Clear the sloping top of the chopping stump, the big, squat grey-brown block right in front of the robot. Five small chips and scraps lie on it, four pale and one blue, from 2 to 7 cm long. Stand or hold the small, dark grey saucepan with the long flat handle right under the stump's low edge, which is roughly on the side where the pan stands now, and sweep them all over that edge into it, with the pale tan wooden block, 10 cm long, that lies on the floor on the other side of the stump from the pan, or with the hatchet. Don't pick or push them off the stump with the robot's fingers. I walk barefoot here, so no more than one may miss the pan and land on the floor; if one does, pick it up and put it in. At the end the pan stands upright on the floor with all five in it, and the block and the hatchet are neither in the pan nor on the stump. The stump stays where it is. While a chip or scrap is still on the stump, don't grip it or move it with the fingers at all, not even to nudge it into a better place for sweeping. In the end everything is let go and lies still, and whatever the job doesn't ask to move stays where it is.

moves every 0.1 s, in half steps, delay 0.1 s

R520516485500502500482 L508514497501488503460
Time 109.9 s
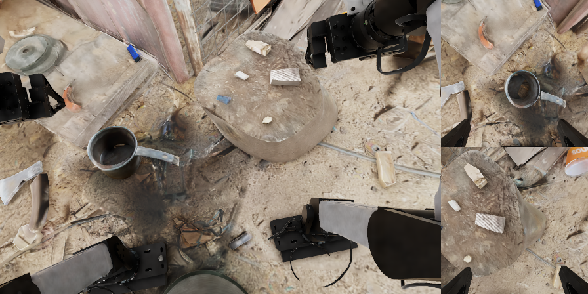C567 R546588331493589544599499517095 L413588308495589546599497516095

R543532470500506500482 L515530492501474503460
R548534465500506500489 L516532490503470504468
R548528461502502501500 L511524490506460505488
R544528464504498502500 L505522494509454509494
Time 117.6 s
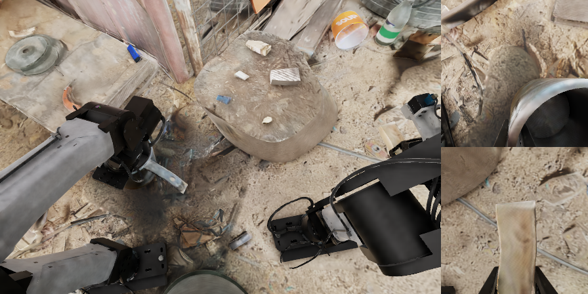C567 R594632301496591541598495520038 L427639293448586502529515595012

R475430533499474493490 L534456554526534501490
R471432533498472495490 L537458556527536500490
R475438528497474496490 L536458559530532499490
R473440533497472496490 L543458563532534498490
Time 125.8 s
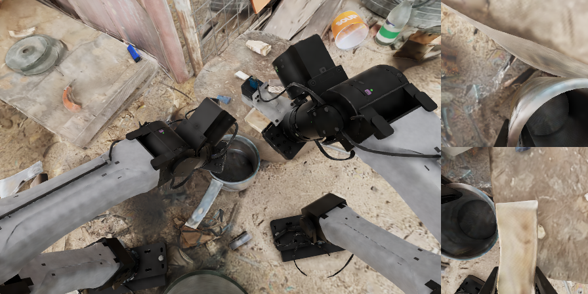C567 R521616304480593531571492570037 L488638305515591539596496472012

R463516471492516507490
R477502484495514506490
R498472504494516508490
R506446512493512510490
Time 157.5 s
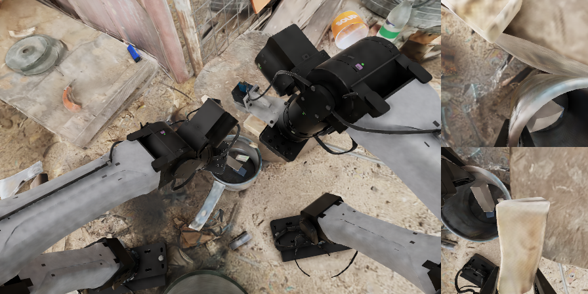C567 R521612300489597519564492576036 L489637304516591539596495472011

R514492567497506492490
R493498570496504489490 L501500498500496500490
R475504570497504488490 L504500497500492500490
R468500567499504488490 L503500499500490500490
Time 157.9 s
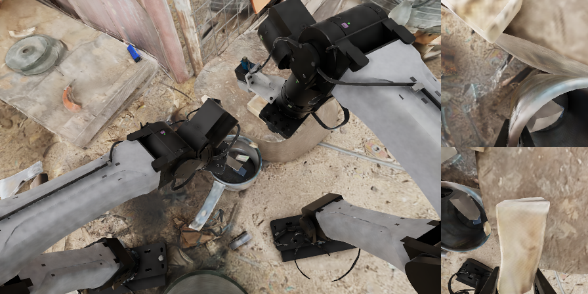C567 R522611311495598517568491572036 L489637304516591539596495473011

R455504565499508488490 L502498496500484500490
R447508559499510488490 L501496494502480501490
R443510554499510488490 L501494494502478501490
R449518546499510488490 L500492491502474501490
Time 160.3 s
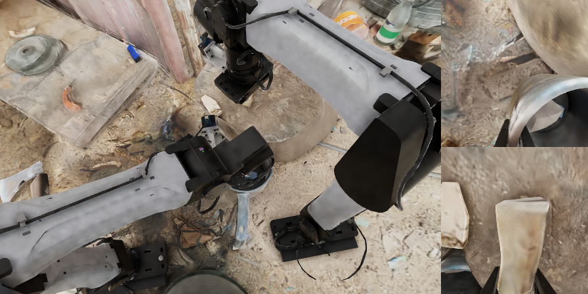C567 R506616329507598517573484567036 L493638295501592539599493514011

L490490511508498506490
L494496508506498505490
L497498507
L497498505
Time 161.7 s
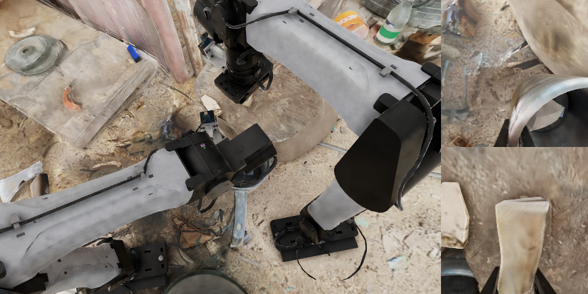C567 R506616329507598517573484567036 L491634296496591541599498514011

L505478503
L505482503
L505484503503500495490
L505488503503500495490
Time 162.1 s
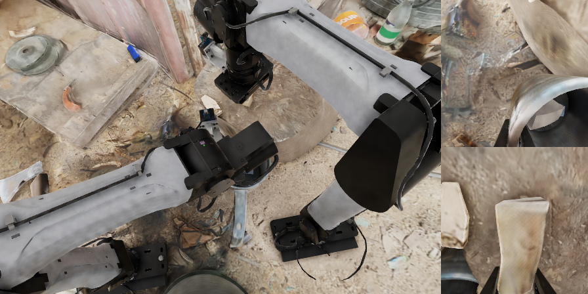C567 R506616329507598517573484567036 L491633296495591541599499514011

L505488503503500495490
L505488503503500495490
L505488503503500495490
L505490503503500495490
L505490503503500495490
L505490503503500495490
L505490503503500495490
L505490503503500495490
L505490503503500495490
L505490503503500495490
L505492503
L505494503
L505496503
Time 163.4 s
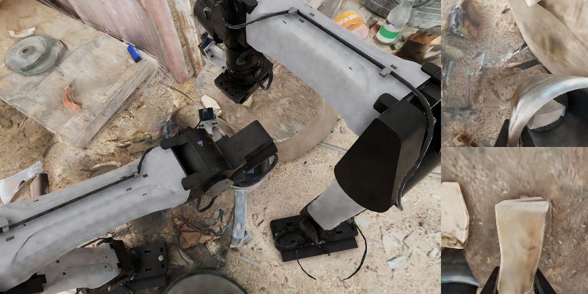C567 R506616329507598517573484567036 L491632296496591542599498514011

L505500503
L505500503
L505500503
L505500503
L505500503
L505500503
L505500503
L505500503
L505500503
L497500496506500496490
L491498491509500495490
L483498490518502495490
L472500489524504496490
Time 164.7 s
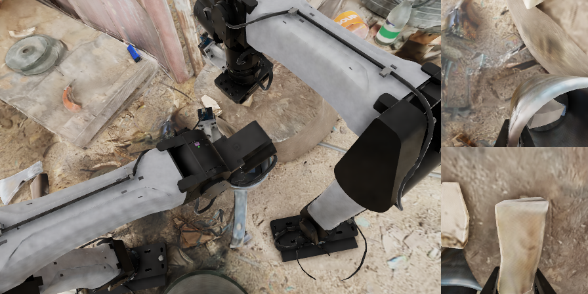C567 R506616329507598517573484567036 L492631296499590544599494514011

L458510491529508500490
L447518494531510504490
L439520502532516507490
L437522507533524509490
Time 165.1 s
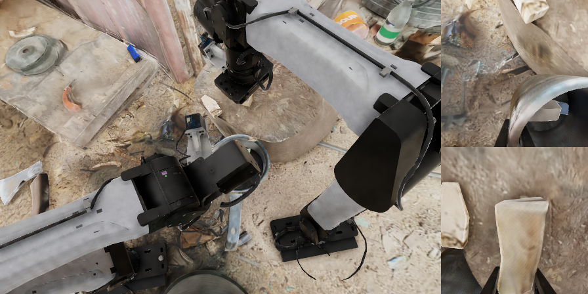C567 R506616329507598517573484567035 L489628294509582557598483509011

L442520514534530508490
L450520520532534507490
L470518521525526508490
L488514521521528503490
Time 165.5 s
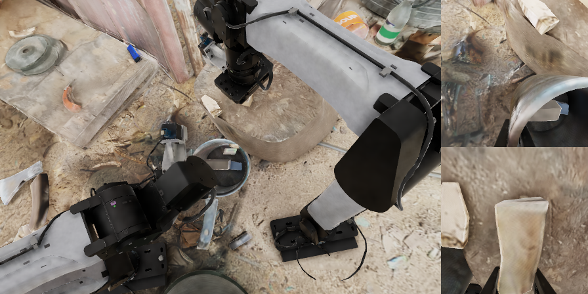C567 R506616329507598517573484567035 L477628296517570569598482493011

L502514519518530500490
L506516516516532494490
L510514511512526494490
L520514510508528493490
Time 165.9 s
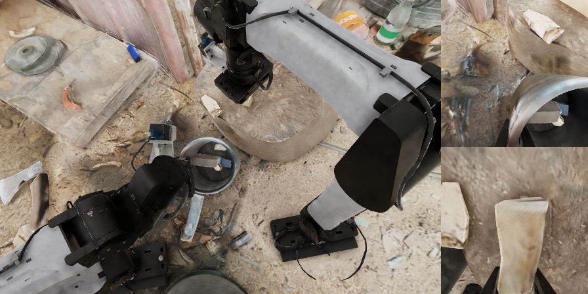C567 R506616329507598517573484567035 L472628298521564574598485485011

L529512509507532490490
L528512511507532486490
L530510512509532486490
L536506513509532486490
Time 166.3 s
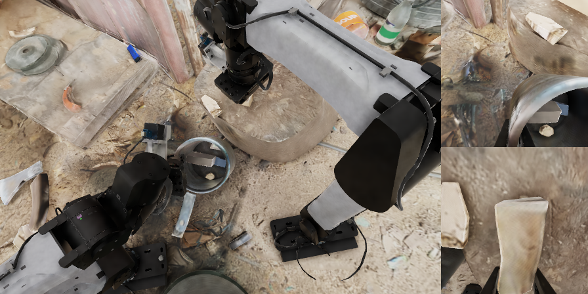C567 R506616329507598517573484567035 L469629300526562574597486479011

L545504508507530486490
L547502505505528485490
L547500503504524482490
L544500501503520484490
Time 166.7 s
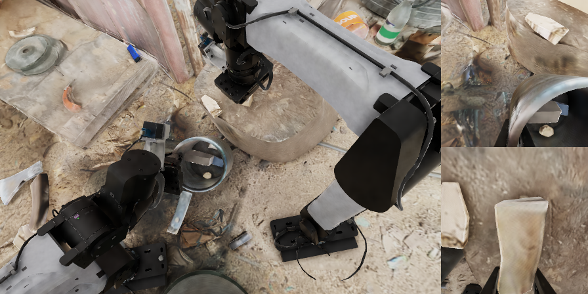C567 R506616329507598517573484567035 L469629301529562573596487474011

L542502500502518483490
L542502500502518483490
L539500501502516486490
L536494504502514486490
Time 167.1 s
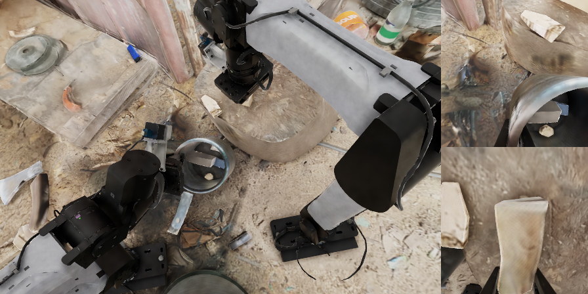C567 R506616329507598517573484567035 L470631300531562572595486471011

L533484509507510486490
L530474512510508485490
L525468517512504484490
L522464519514502485490
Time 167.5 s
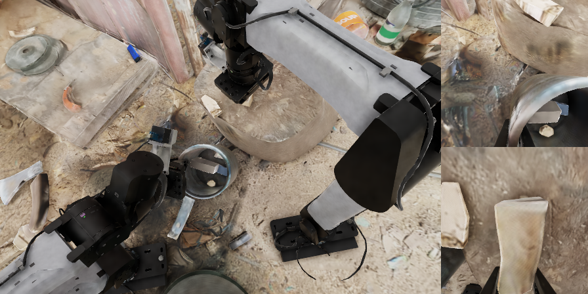C567 R506616329507598517573484567035 L472634298534565568593484468011

L519464520516500485490
L516466521515500487490
L500500500500500500490
hold
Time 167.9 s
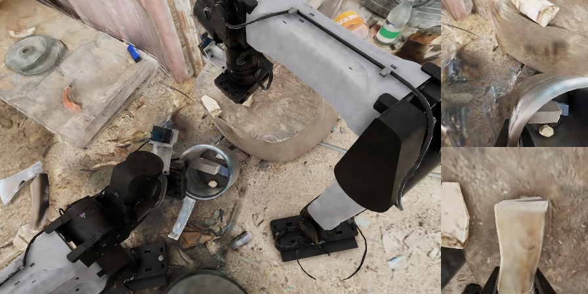C567 R506616329507598517573484567035 L473634298536565567593483467011

hold
L503496504
L504492506
L505488507504500495490
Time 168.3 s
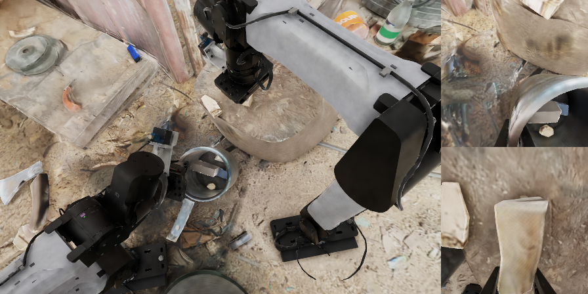C567 R506616329507598517573484567035 L472635297535567566593484467011

L507488508506500496490
L507488508506500496490
R495504493501502498504 L499486526499500502490
R489508486503506495500 L491486547492498507490
R486514482503506495500 L485482573484498515490
R488518483503506495500 L485464591482500518490
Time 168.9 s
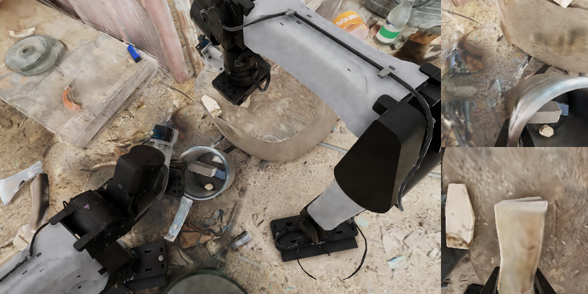C567 R505616328507598517572483567035 L469639300530573561595486471011

R497520488503506495500 L493456592485506513490
R502516492503506495500 L500462582485510508490
R504510497504504497500 L504476546488514503490
R505506498 L504496524482514505490
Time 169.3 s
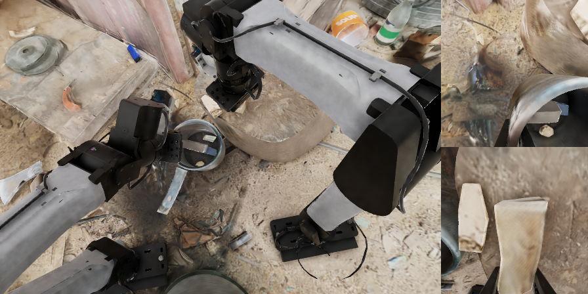C567 R502618326508598517573483566035 L465634318520580556597492477011

R507506499 L501510507478516505490
R507504499 L502514505475514506490
R507504499 L501508507480512506490
R507504499 L502500505483510503490
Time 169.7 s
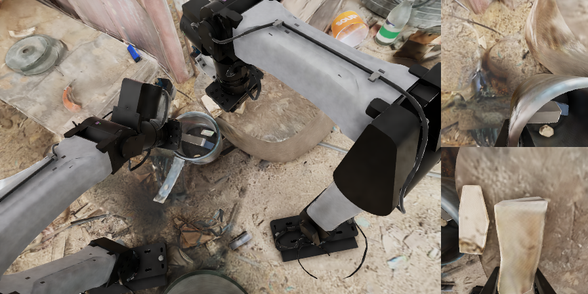C567 R502618326508598517573483566035 L464637322517585549597495475011

R507502499 L504496502486510502490
R507500499 L503498499485510499490
R507500499 L503502495482510500490
R507500499 L501504498482508500490
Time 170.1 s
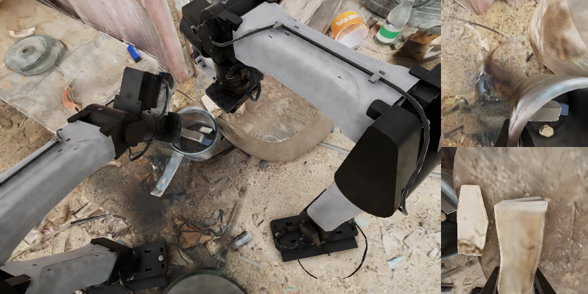C567 R502619326508598518573482566035 L463637324516587547597496474011

R507500499 L504502497485508499490
R507500499 L505498494487506498490
R507500499 L509496491490506497490
R505500498 L509496491493504497490
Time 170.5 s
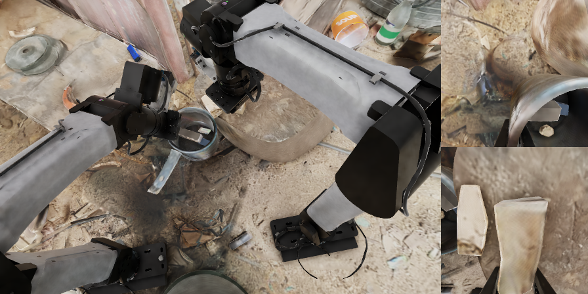C567 R502619326508598518573482566035 L462638325515589543596496473011

R505500498 L509496491493504497490
R505500498 L509496491493504497490
R505500498 L509496491493504497490
R504500497 L509496491495504496490
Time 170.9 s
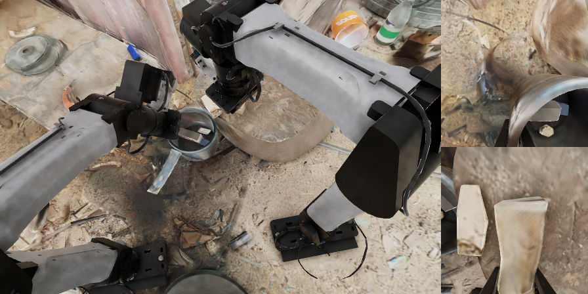C567 R502619326508598518573481566035 L462637325515590542596496473011

R504498497 L509498491495504496490
R504500497 L508498493497504496490
L508498493497504496490
L505500494
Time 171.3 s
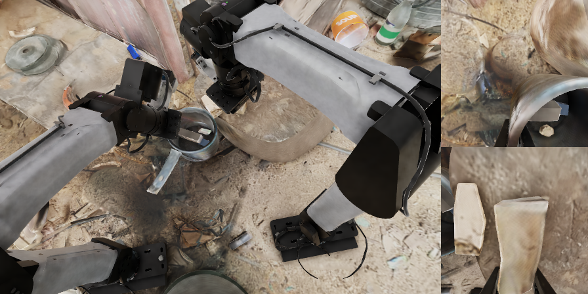C567 R503619326509598519573481565035 L463637325516590541596495473011

L504500495
L503500495
hold
hold
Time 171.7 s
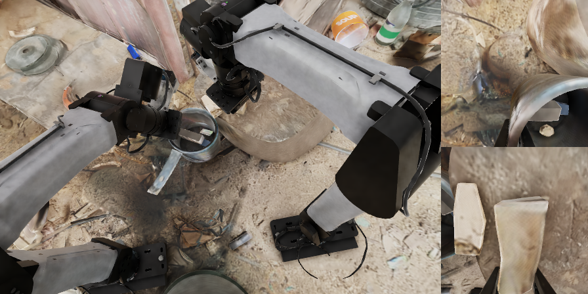C567 R503619326509598519573480565035 L463637324518590540596493472011

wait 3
L496500498
L496500498
L496500498
L496500500
R496500498498500499500 L497506505
R496500498499500497500 L499514511498498504490
R495502497 L500516513497498505490
R495502496 L501520516497498505490
R484504488 L499518515497496505490
R473506478497500501500 L499516515497496505490
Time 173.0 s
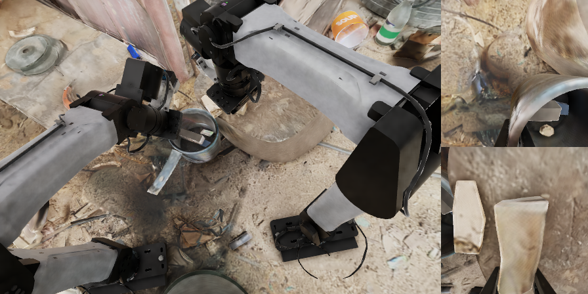C567 R503619326510598518573480565035 L464638324518590539596494471011

R452508466491500509500 L499514515
R441510465490502515500 L499510515
R448510475490504515500 L499510515
R453508482493504514500 L499510515
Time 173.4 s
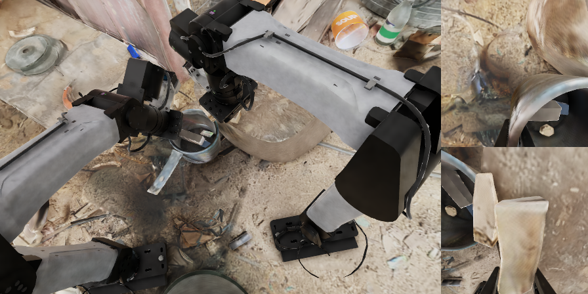C567 R498619319507599514573485567035 L464638324517591538596494471011

R458508486495504511500 L499508515
R466500492497502510500 L500506513
R470492499499500506500 L500502513504496500490
R480484508 L500498513505496498490
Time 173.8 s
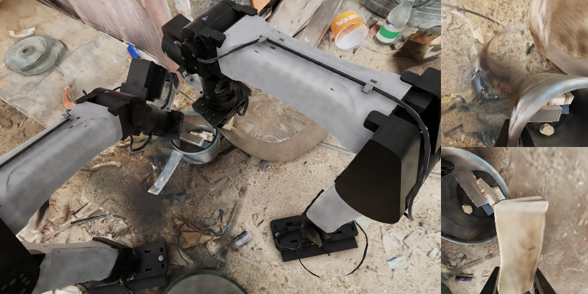C567 R495619316505599511574489566035 L463640324515592536596495472011

R484476515 L501498512505496498490
R486478515502500505500 L501498512505496498490
R490482517 L501498512505496498490
R490486517 L501498512505496498490
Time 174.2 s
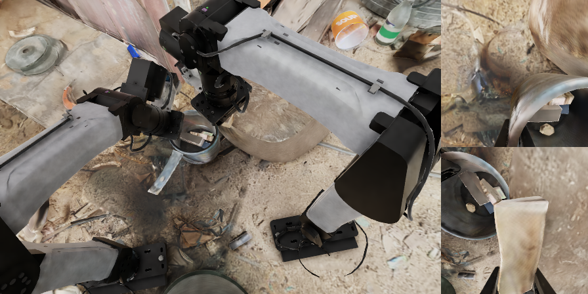C567 R495616316504599511574490566035 L463640324515592536596495472011

R490486520 L501498512505496498490
R492486521 L501498512505496498490
R489490519 L501498512505496498490
R487494518 L501498512505496498490
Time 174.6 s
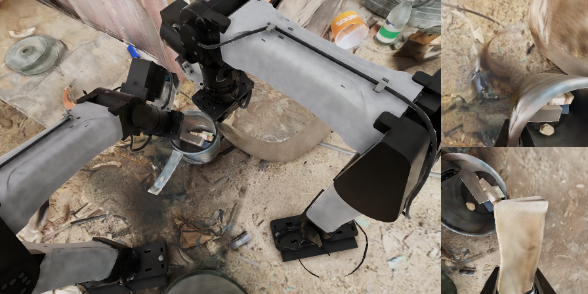C567 R496613317504599511575490566035 L463640324515592536596495472011

R485498517 L501498512505496498490
R485502517 L501498512505496498490
R483502516 L501498512505496498490
R482502518 L501498512505496498490
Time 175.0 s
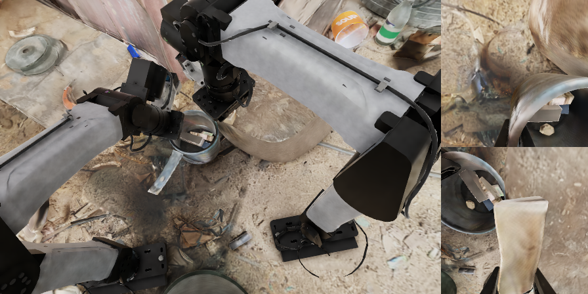C567 R496613317504599510574490566035 L463640324515592536596495472011

R483500516 L501498512505496498490
R487500514 L501498512505496498490
R491498509 L501498512505496498490
R495498506 L501498512505496498490
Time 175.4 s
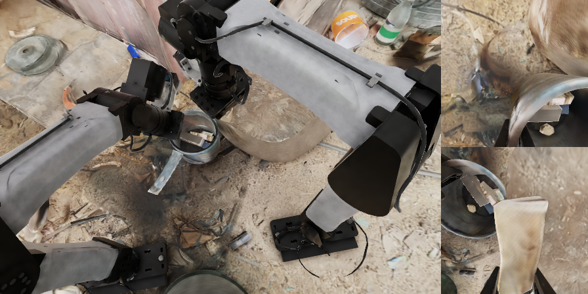C567 R495613318503599511574491567035 L463640324515592536596495472011

R496498503 L501498512505496498490
L501498512505496498490
L501498512505496498490
L501498512505496498490
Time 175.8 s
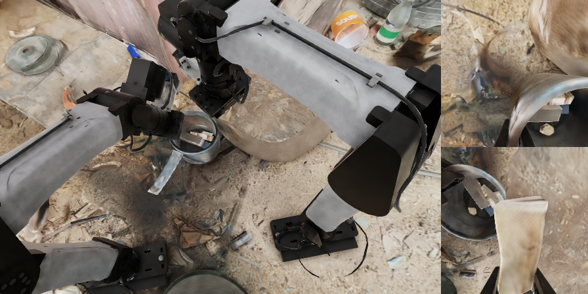C567 R494613319502599511574491567035 L463640324515592536596495472011

L501498512505496498490
R530498497500504500500 L498498508508496497490
R560494496500508500500 L497498507512496494490
R588492493500512500500 L494500504514496494490
R575488487500508500500 L494500504515496492490
R574484485502506501500 L494498499517496493490
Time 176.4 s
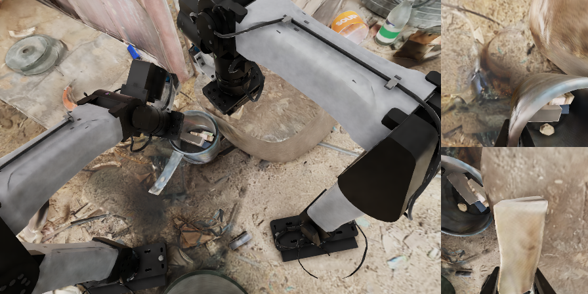C567 R504612320503599511579491561035 L463641325516591538596495472011

R578490482499504497500 L493494497518498491490
R593496478497506496500 L490492493520498490490
R577496479497506496500 L491488491515500492490
R574494476497504496500 L491490491512500493490
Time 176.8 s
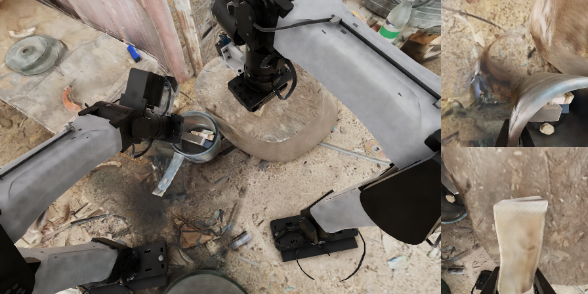C567 R516610320503599513582490556035 L463642325517588544596494473011

R578494477497504496500 L493492488507500495490
R592496475495506497500 L493494488507502495490
R574496476495504497500 L492494485506502496490
R570496474495502497500 L492496485504502495490
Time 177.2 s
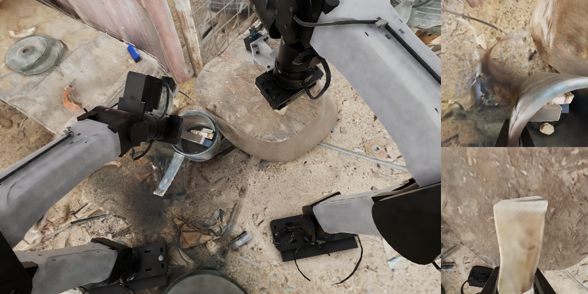C567 R529609320504599513586489550035 L463642325518587546596494473011

R573498473495500497500 L494498486504502495490
R586498473495504497500 L494500484
R569500473 L493498483
R563502470496500498500 L494500484
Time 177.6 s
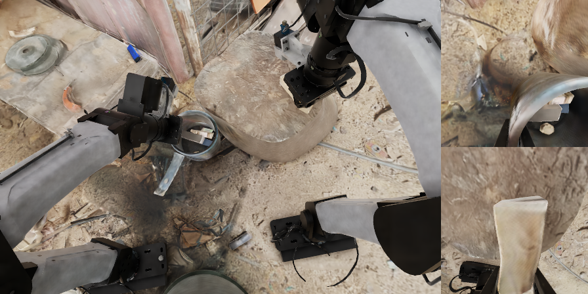C567 R541607319506599513589489545035 L463643326518587547596494473011

R568508470494500499500 L494500484
R582510468494504499500 L495502482
R562508472 L493502481
R555516469496500500500 L493502481
